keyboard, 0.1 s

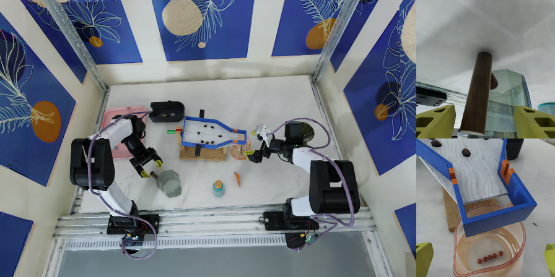R 131 829 473, -84 39 38, 40 -1 92, 92. L -271 862 369, 33 86 -39, 77 -1 64, 47. Camera 935, -4 86 52, 100 5 0

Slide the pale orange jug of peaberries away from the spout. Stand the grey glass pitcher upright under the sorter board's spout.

R> a3 f2 w1 L> d1 f3 s1
